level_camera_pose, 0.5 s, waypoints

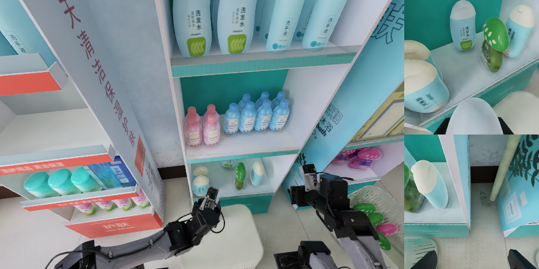R 359 682 334, -7 67 74, 100 0 9, 73. L 22 721 299, 38 47 80, 90 1 -44, 42. Camera 884, -2 73 68, 100 3 0
R590670333493567574600500509073 L506680325538547580590501456042

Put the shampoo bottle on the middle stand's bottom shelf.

R590670333493567574600500509074 L517680344513544589599501486000
